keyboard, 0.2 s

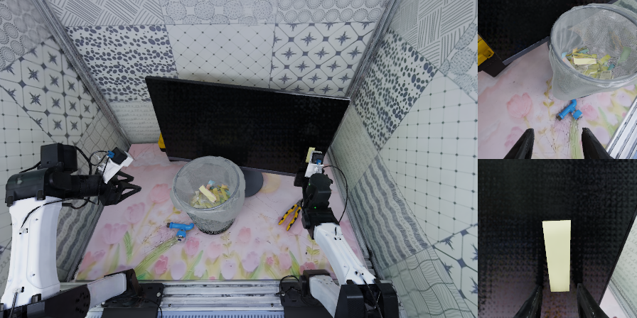R 246 622 482, 15 13 98, 99 0 -15, 34. L -332 544 350, 54 69 48, 67 -1 -74, 45. Camera 888, -1 77 63, 100 2 0

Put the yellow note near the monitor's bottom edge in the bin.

R> a1 w1 L> x1
